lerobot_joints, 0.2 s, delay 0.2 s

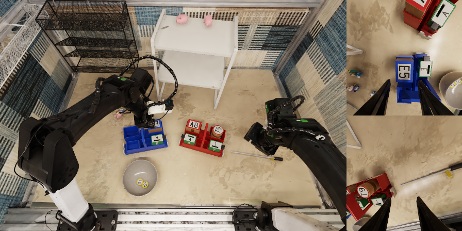R joints 1 73 52 -52 -4 38, 261 -292 117, 27 7 -96, -58 -79 -22, 52. L joints -27 109 91 -60 11 52, 349 97 124, 8 -26 -96, -98 -19 -3, 52. Camera -2 0 744, 52 1 -86, 0 -100 -1
{"right_j1.pos": 0.6, "right_j2.pos": 72.6, "right_j3.pos": 51.6, "right_j4.pos": -52.3, "right_j5.pos": -4.1, "right_j6.pos": 38.1, "right_grip.pos": 55, "left_j1.pos": -26.6, "left_j2.pos": 108.5, "left_j3.pos": 90.7, "left_j4.pos": -60.2, "left_j5.pos": 10.8, "left_j6.pos": 51.9, "left_grip.pos": 55}

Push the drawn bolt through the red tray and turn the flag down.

{"right_j1.pos": -21.5, "right_j2.pos": 81.9, "right_j3.pos": 57.6, "right_j4.pos": -62.6, "right_j5.pos": -12.8, "right_j6.pos": 51.1, "right_grip.pos": 30, "left_j1.pos": -26.6, "left_j2.pos": 108.5, "left_j3.pos": 90.7, "left_j4.pos": -60.2, "left_j5.pos": 10.8, "left_j6.pos": 51.9, "left_grip.pos": 55}
